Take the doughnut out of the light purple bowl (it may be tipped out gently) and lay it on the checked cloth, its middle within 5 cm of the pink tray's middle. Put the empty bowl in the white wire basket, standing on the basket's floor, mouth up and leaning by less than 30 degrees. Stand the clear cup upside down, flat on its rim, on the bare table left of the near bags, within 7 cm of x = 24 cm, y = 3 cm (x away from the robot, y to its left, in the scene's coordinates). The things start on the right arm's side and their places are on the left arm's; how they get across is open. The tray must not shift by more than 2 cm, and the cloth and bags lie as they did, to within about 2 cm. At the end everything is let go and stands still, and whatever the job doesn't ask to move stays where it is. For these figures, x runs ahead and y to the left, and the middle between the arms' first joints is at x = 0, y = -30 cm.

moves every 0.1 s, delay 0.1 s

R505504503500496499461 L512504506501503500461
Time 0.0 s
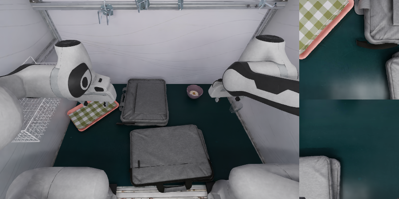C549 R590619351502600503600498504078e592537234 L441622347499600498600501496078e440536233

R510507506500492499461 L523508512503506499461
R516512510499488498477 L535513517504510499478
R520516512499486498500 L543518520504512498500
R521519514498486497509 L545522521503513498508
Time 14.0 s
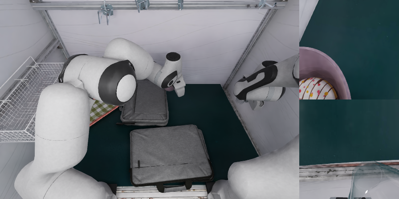C549 R648659386519598512499488599005e602537299 L540660412516596522534516407004e466558321

L448494484497496507496
L446495483496496508496
L441495482496495508496
L451495484497496506496
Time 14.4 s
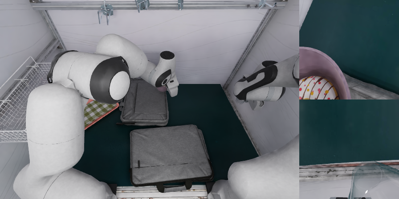C549 R648659386519598512499488599005e602537299 L528660411509598519535515408004e463554319

L449494483497496507496
L447494482497496507496
L442495482496496508496
L451495483497497507496
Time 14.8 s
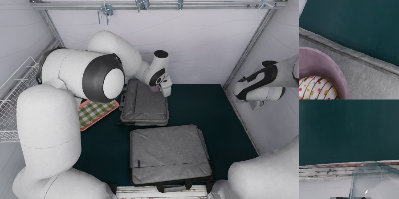C549 R648659386519598512499488599005e602537299 L516660410503599516537514408004e460551317

L449494483497496507496
L447494482497496507496
L442495482497496508496
L451495483498497507496
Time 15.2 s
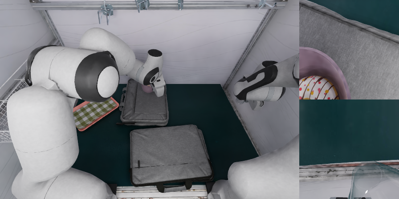C549 R648659385519598512499488599005e602537299 L506660409498599513539513409004e457549315

L449495483498496508496
L447495482497496508496
L442495482497496509496
L451494483498497508496
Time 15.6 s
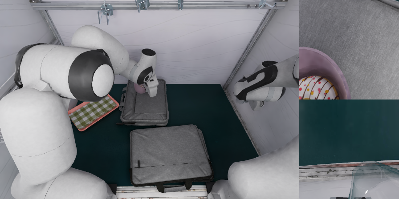C549 R648659385519598512499488599005e602537299 L493660408492599509542512410004e454546313

L449494483498497508496
L448494482497497508496
L443495482497496509496
L452495483498497508496
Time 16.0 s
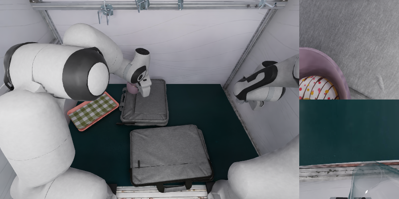C549 R648659385519598512499488599005e602537299 L481659407486599505544511411004e452545311

L451495483498497508496
L449495482497497508496
L444495481497496509496
L453495482498497507496
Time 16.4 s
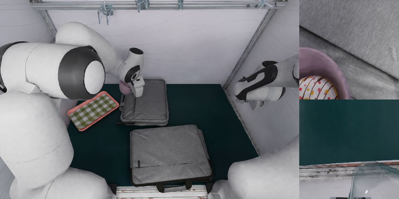C549 R648659385519598512499488599005e602537299 L469659406479598502546511412004e450544310

L452495482498497507496
L450495481497497508496
L444494480497496509496
L454494482498497507496
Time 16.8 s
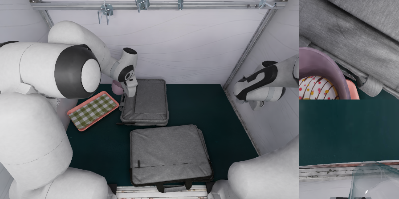C549 R648659385519598512499488599005e602537299 L457659405474596498548512413004e447543310

L453495481497497508496
L451496479496497509496
L447497477496497510496
L444500475495497511496
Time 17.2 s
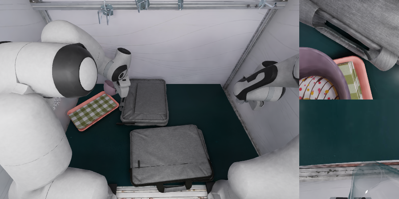C549 R648659385519598512499488599005e602537299 L446659403468595495549512414004e446543309

L444503472494497511496
L448504471494497511496
L451508468492498512496
L453511466491498513496
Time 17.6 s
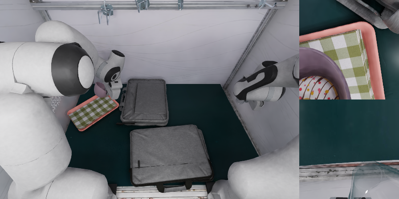C549 R648659385519598512499488599005e602537299 L430660398458590487550511414004e444543310

L457513466491498513496
L458517465491498514496
L459520463490498516496
L461521463490498516496
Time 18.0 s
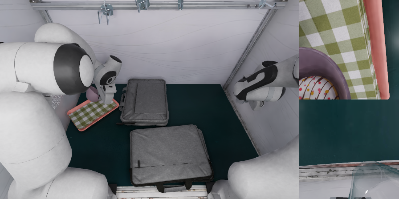C549 R648659385519598512499488599005e602537299 L419664391448582477549507413004e443544312

L463521463490498517496
L466518466491498516496
L470515469492499516496
L478510476495499512496
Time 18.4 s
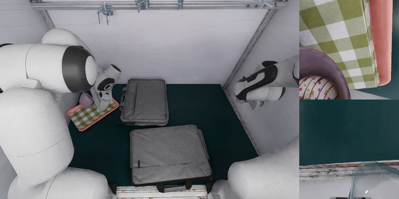C549 R648659385519598512499488599005e602537299 L410670383438571468548503412004e443547316

L482508479494499514496
L483505480493499515496
L484504483493499515496
L486503488492499516496
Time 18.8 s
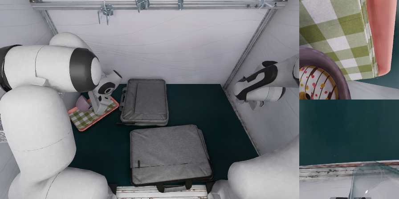C549 R648659385519598512499488599005e602537299 L407672378431562462548499412004e445550319

L487502491491499518496
L489500495490499520496
L491500497490500521496
L493498500489500521496
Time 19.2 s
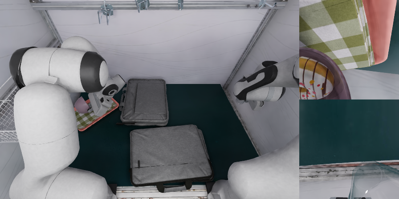C549 R648659385519598512499488599005e602537299 L406672376424547455548495412004e448555324

L494497502489501521496
L495494503489501521496
L496492505489501521496
L494493504492501516496
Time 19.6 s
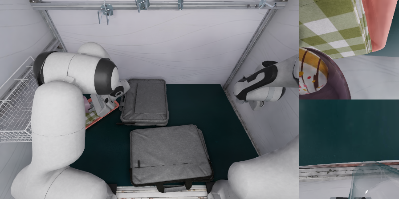C549 R648659385519598512499488599005e602537299 L407672377417527451549492413004e453562329

L492495503496501511496
L490496502498501507496
L488494500499501505496
L488493499500501504496
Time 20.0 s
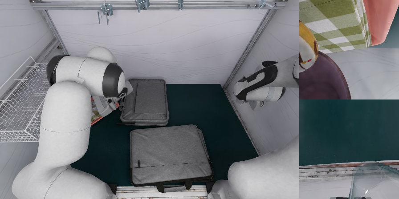C549 R648659385519598512499488599005e602537299 L408672378416521450549492413004e455566332

L489493499500501504496
L492495498500501503496
L495497497
L499499497
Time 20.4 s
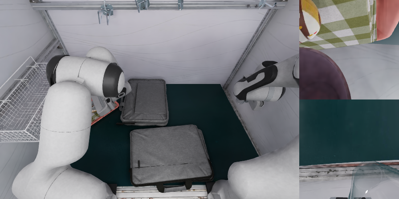C549 R648659385519598512499488599005e602537299 L405670378415518450549493413004e455566332

L500500497
L501500497
L500500497
L500500498
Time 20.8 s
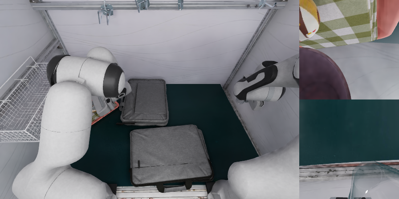C549 R648659385519598512499488599005e602536299 L405670378415517451548493413004e455566332

hold
hold
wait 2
R491495498497502502495 L497492497505497501496
R482491496494504505495 L495485494508494503496
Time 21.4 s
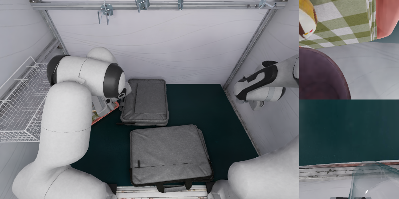C549 R648659385519598512499488599005e602536298 L405670378415517451549494413004e455566331

R469484494491506509495 L497477490513490504496
R460478494488508512495 L501472485516487504496
R465479496490507510495 L505476485514488502496
R463478498489508511495 L514477483515487502496
